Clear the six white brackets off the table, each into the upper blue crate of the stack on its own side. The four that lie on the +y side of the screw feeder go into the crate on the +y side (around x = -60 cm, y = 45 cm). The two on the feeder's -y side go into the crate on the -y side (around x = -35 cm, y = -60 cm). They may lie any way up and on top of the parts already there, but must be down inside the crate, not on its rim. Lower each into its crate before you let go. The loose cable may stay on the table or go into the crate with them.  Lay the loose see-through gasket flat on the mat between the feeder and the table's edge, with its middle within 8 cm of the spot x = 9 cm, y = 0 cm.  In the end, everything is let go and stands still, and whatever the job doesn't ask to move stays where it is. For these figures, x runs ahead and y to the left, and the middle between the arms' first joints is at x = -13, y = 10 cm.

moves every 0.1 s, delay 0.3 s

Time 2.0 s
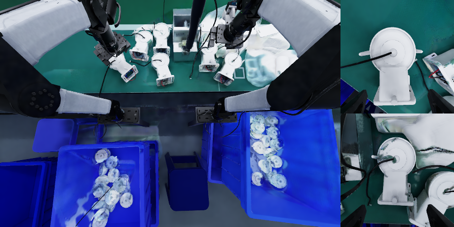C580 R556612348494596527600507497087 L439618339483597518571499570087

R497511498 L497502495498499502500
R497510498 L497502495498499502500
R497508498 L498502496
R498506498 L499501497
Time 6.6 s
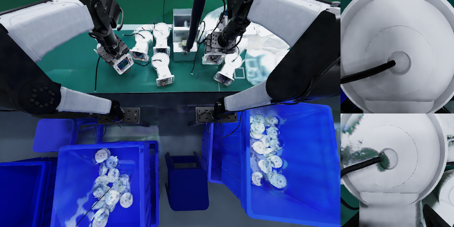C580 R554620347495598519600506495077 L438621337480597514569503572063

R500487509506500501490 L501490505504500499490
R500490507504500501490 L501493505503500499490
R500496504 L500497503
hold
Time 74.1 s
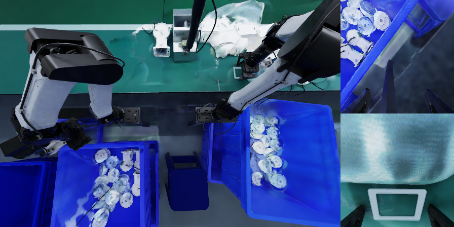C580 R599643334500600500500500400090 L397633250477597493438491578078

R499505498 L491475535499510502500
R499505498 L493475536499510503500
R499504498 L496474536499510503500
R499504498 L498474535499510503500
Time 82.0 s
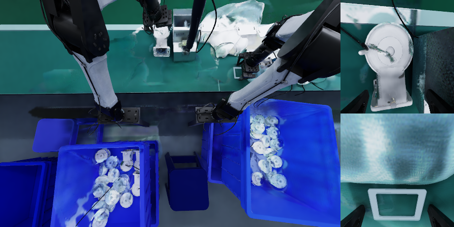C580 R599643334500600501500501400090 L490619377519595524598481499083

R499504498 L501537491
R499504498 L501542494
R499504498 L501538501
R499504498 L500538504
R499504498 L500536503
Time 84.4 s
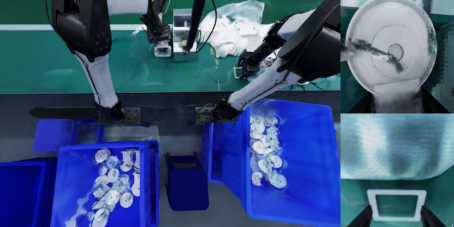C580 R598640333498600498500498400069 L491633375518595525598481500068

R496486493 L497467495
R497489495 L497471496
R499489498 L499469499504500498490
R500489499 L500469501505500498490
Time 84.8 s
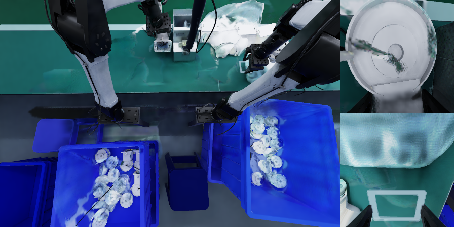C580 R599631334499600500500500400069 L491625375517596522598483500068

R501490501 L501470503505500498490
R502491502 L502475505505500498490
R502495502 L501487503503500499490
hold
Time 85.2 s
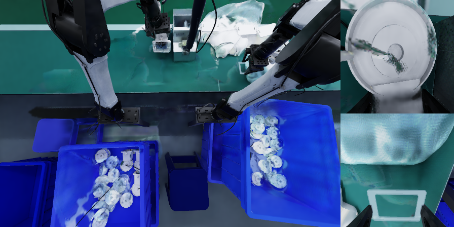C580 R598630333498600498500498400069 L490623374516596521599483501068

L499506498
L499506499
L500506499
L500505499
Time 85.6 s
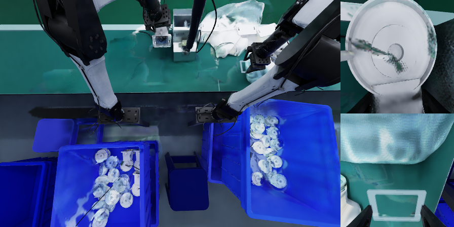C580 R598628334499600499500499400069 L491616375519595525598481500068

L500506499
L500505499
L500505500
L500505500
L500505500
R486501496502498500490 L488505491499495500490
R472502492503496500490 L475505482499489500490
R460503488503495500490 L465501475500485500490
R454504489504494501490 L463486479504482499490
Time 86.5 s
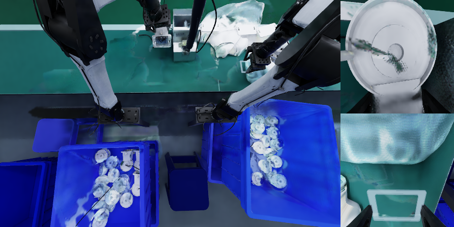C580 R598628333499600499500499400069 L490617375518595525598481500068

R455505491504495501490 L461477487508480498490
R457507490504497501490 L461479490509480498490
R457507490504497501490 L459486486506480499490
R457507489504498501490 L459491484505480500490
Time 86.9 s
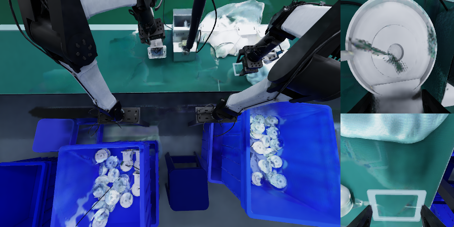C580 R587628329499600502508502400069 L482622363514597520598484512068

R457507489504498501490 L459492483505480500490
R457507489504498501490 L459491482505480501490
R457507489503499502490 L459490482505480501490
R458508489503499502490 L459491482505480501490
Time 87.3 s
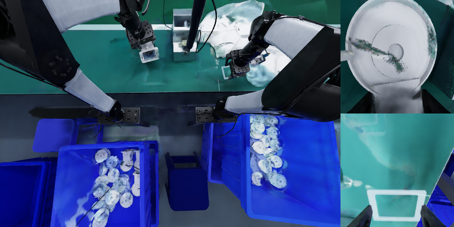C580 R573629326499600506516506402069 L470620356510596525594482529068

R458509490500500501490 L458493480504480501490
R457510492498500500490 L457494479503480501490
R458510494497501499490 L457495478502480502490
R461512495495502498490 L456496476501480502490
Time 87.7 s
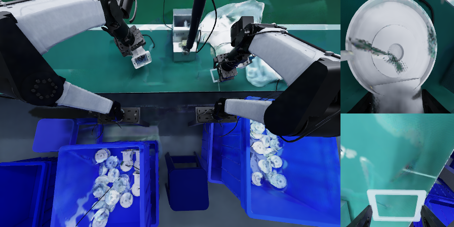C580 R559629322497599510525510404069 L459619348506596528587481546068

R462511497495502497490 L456497473500480503490
R462509501496502497490 L457498471500481503490
R467511504498503497490 L457498470500481503490
R474514504498503497490 L457499470499481503490
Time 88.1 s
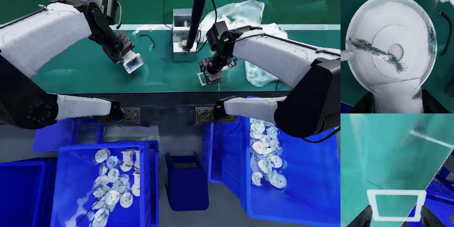C580 R544632319496600505532506405069 L447618341501595531576480561068

R479517503498503497490 L457499470499482503490
R486518503499503498490 L458500469498482503490
R491518504501503498490 L459500468498483503490
R495518503501503499490 L460500468498484502490
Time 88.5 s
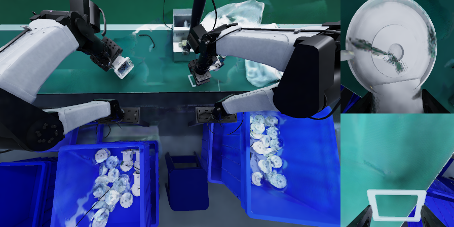C580 R533635319498600499535500406069 L435617333495595531563479575068

R497517500 L461501467498485502490
R500516497 L463501467497486502490
R501515496 L466502468497487501490
R502512495499501497490 L467502468498488501490
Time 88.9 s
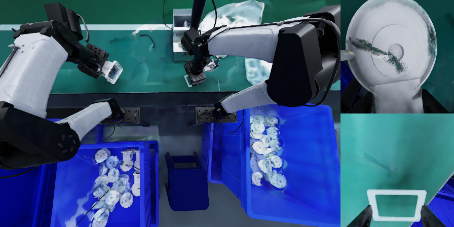C580 R529639321498600500533501406069 L421616325487595530545479587068

R503511494499501497490 L468503468498488500490
R504509494498501497490 L469502468498489500490
R505509494498501497523 L472502468498490500490
R505508494498501497523 L473503467499490500490
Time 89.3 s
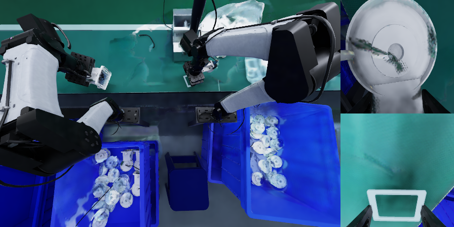C580 R528641322497600501533502406069 L409617315481595526527480594068

R505508494498501497516 L475503466499490500490
R504507494498501497500 L478503464499490500490
R503504496 L480502464499490500490
R501502499 L482503463500490500490
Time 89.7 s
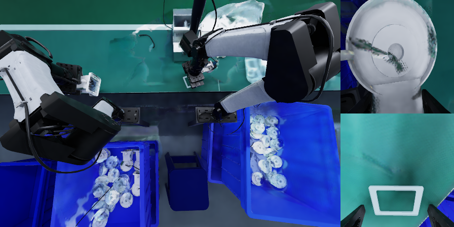C580 R528642321498600500533501406090 L398617304477595521508480598068

R501495500 L486503462500490500490
R501490500 L489504461500490500490
R501485500 L490504461500491500490
R502477499 L493504461500490500490
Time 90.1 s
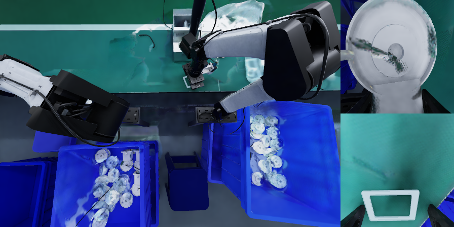C580 R529643320500600499532499405090 L391618291473595516490481598068

R502469501 L496504460500490500490
R503465501502500501500 L498503461500490501490
R508467499 L502503460500490501490
R513469496501500500500 L504503460500490501490
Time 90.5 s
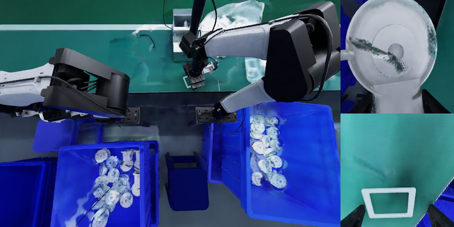C580 R530641320500600498532498405090 L387619277472595511472481594068

R516471495 L506504461501490501490
R518472496502499500500 L509504462501490501490
R520474496502498501500 L512504463501491501490
R521475496503497501500 L513504464500491502490
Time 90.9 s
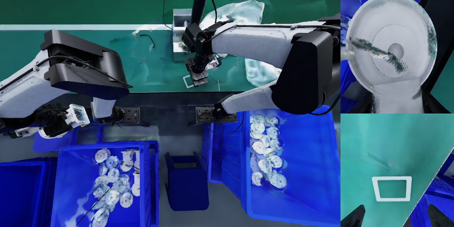C580 R531632320499600501531501405090 L388620263471595505455482587068

R521476496503497501500 L515506465500491502490
R521477495503496501500 L516508465500490502490
R521477495502496501500 L516510466500490502490
R521477496503496501500 L516512466500490503490
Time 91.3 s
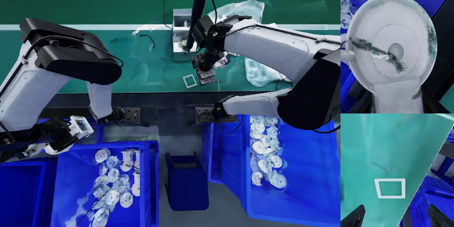C580 R537626319498600504530504405090 L393621249471596500440482578068

R520477496503496501500 L516513465499490503490
R519476496503496501500 L515513465499489503490
R512481497502495501500 L515513464498489503490
R506486498501495501500 L515513463498488503490
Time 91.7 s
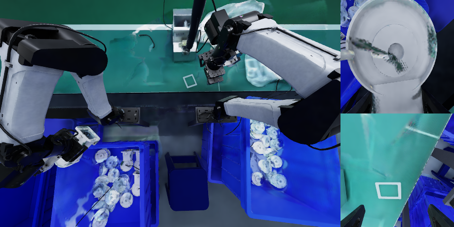C580 R544621318498600507529507405090 L400625238472596496427482566068

R501491498501496501500 L516513462498488503490
R499492500501497502500 L516514461497487502490
R499492501502498502500 L516513460496487501490
R499492501502498502500 L516511458494486499490
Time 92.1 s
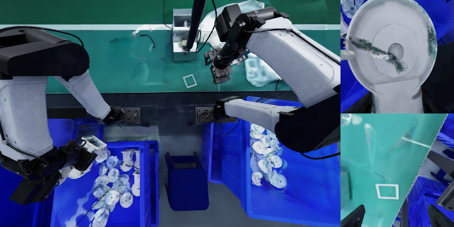C580 R548618317498600508530508405090 L407630227474596492417482552068

R498493501502498502500 L518511455493484497490
R498495501 L520512453493481495490
R498498500 L521513451492479494490
L520520456493478495490
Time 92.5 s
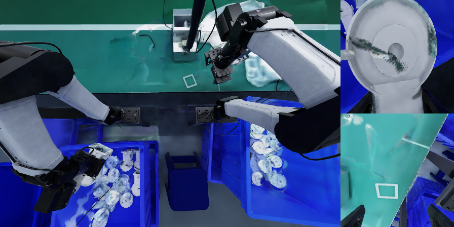C580 R548617317498600509532509406090 L413637218477597489410483540068

L519525462493477496490
L516532471494478499490
L513537479494480500490
L512541487496481502490
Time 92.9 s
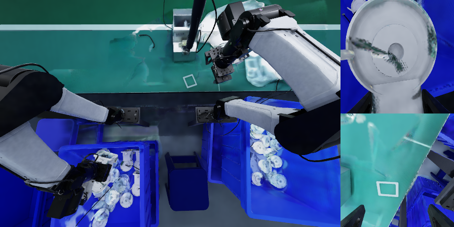C580 R548616317496600509533510406090 L418644208486598484403489523068

L511542489496485502490
L510541487495487503490
L509539486493490503490
L508539486493493503490
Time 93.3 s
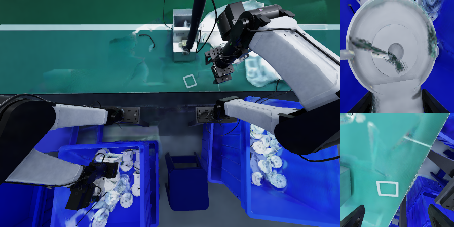C580 R547616317496600509533510406090 L421657205489598482401490505068

L507539486493495504490
L507539486493497504490
L505540488494499504490
L504540488494500504490
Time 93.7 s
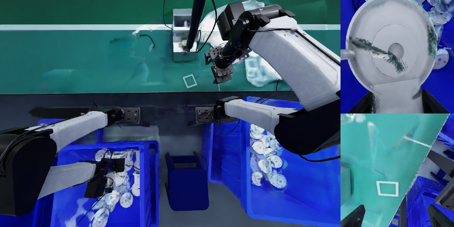C580 R547616317496600509533510406090 L424672205490598481401489496068

L502539487494501504490
L502539484493501503490
L501539484493502503490
L501539487493502502490
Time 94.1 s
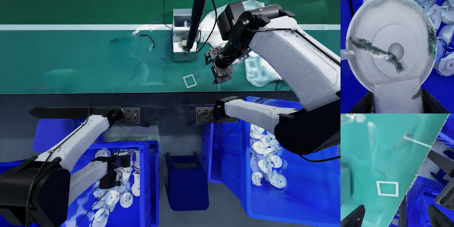C580 R547616317496600509533510406090 L426686206488597481401486493068

L501540490494501502490
L500541493495501502490
L500530494496501502490
L501521494497501501490
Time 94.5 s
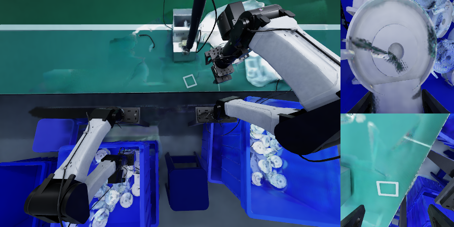C580 R547616317496600509533510406090 L426700204486597479401485494068

L501515494497501501490
L501515497
L501516501
L502514507
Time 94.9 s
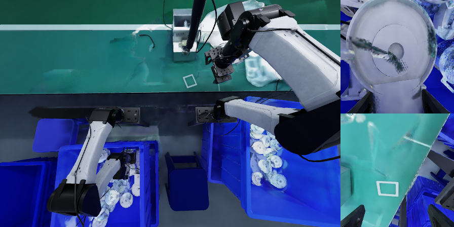C580 R547616317496600509533510406090 L426710203486596477401484494068

L503515508
L503514508
L503514508
L504514508
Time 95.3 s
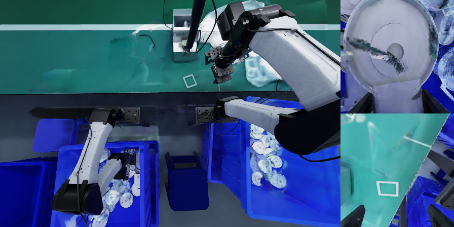C580 R547616317496600509533510406090 L425712201484595473402482495068

L504514508
L504514508502500499515
L503514508502501499515
L503514508502501499514
L504508510
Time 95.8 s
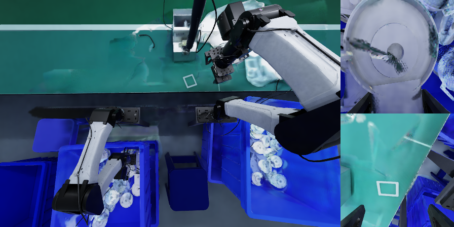C580 R547616317496599509533510406090 L425712201483595473402481495068

L503504508
L503502506
L502495502
L501487497
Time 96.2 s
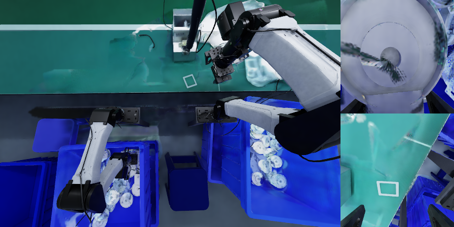C580 R547616317496599509533510406090 L425715200483595473402482496082

L500472492
L499458485
L498450479
L499450484
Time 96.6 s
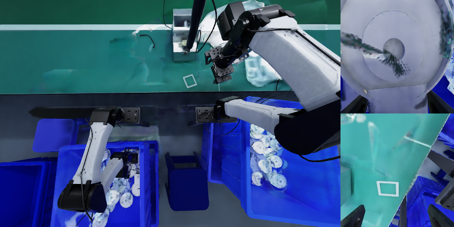C580 R547616317496599509533510406090 L426715202484596475402482496082

L499452495
L499454504503499500500
L499454507504499500500
L499454508503499500500
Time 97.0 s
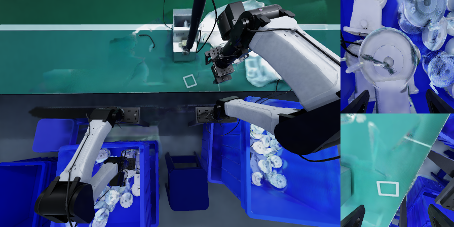C580 R547616317496599509533510406090 L426700196484595472402482497082

L499456507
L499468507
L499475509504500500500
L499478509504500500500
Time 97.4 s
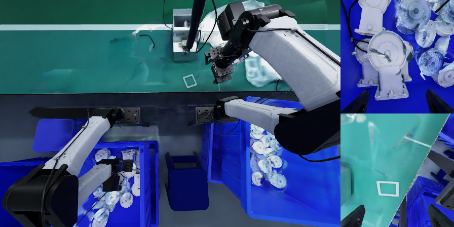C580 R547616317496599509533510406090 L426686198484595473402482496082

L499477509503500500500
L499477505
L499481504
L499484505
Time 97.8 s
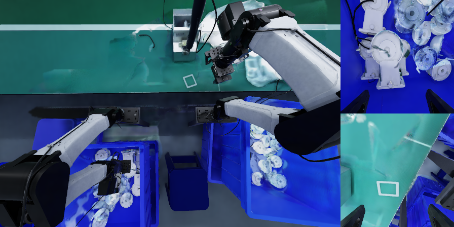C580 R547616317496599509533510406090 L426678199484595474402483496082

L499485505
L499485504
L499485502
L499485502
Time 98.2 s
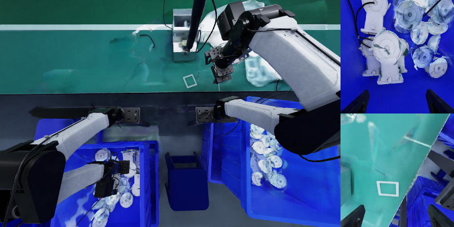C580 R547616317496599509533510406090 L426674200484595475402483496082

L499488502
L499491501
L499493501
L499494500
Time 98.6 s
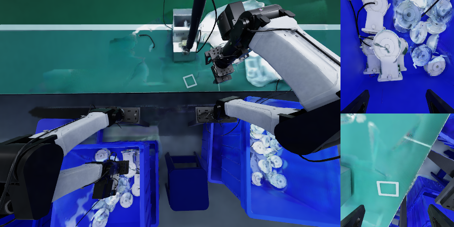C580 R547616317496599509533510406090 L426671201484596475402483496082

L499493500
L499493499
L499494499
L499496499
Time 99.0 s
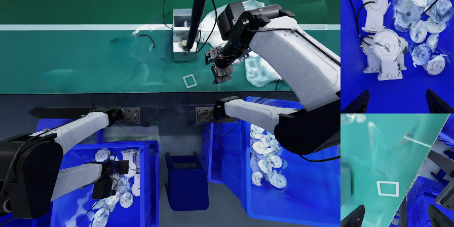C580 R547616317496599509533510406090 L426671201484596476402483496082

L500499501
hold
hold
hold
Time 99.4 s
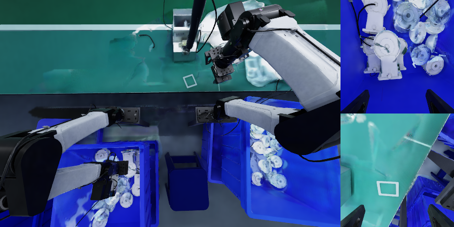C580 R547616317496599509533510406090 L426669201484596475402483496082

hold
hold
hold
hold
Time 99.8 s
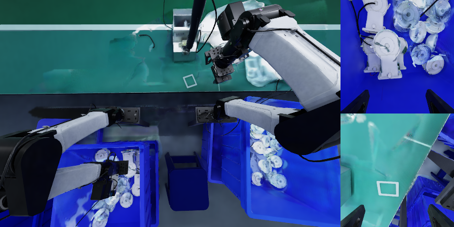C580 R547616317496599509533510406090 L426669201484596476402483496082

hold
hold
hold
hold
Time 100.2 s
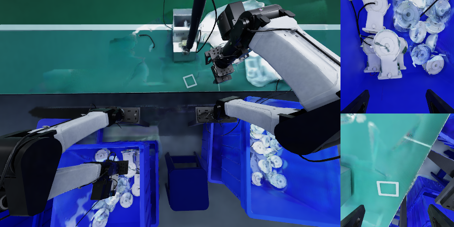C580 R547616317496599509533510406090 L426669201484596476402483496082

hold
hold
hold
hold
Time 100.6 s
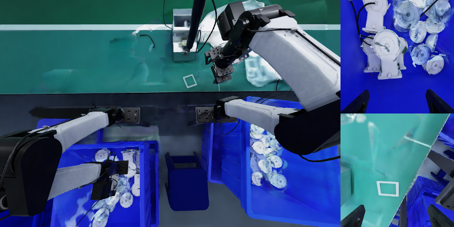C580 R547616317496599509533510406090 L426669201484596476402483496082

done
